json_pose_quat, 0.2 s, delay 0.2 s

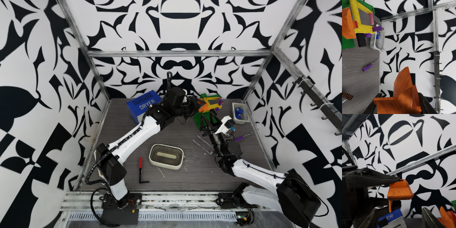R 311 -126 342, 87 31 39, 45 -82 -35, 60. L 356 -96 363, 47 -82 -34, 1 -38 93, 46. Camera -115 53 894, 62 -1 -78, 0 -100 0
{"right": {"position": [0.311, -0.126, 0.342], "rotation": [0.300, -0.553, 0.013, -0.778], "gripper": 0.060}, "left": {"position": [0.356, -0.096, 0.363], "rotation": [0.542, 0.805, 0.137, 0.197], "gripper": 0.046}}

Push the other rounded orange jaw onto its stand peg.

{"right": {"position": [0.342, -0.116, 0.357], "rotation": [0.303, -0.557, 0.004, -0.773]}, "left": {"gripper": 0.000}}
